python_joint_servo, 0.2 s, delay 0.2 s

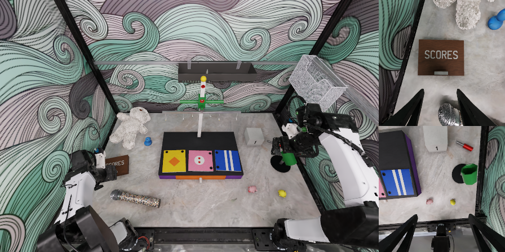R joints -8 84 90 -85 -1 -2, 273 -334 234, 19 -2 -98, -9 -100 0, 97. L joints 36 71 43 -36 11 19, 248 441 90, 45 10 -88, 24 -97 1, 60. Camera -55 59 792, 65 0 -76, 0 -100 0
right.servo_j([-0.132, 1.469, 1.572, -1.489, -0.010, -0.027])
right.gripper.move(0.097)
left.servo_j([0.620, 1.243, 0.745, -0.623, 0.184, 0.332])
left.gripper.move(0.060)

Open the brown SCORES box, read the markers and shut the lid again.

left.servo_j([0.613, 1.261, 0.699, -0.515, 0.195, 0.329])
left.gripper.move(0.058)
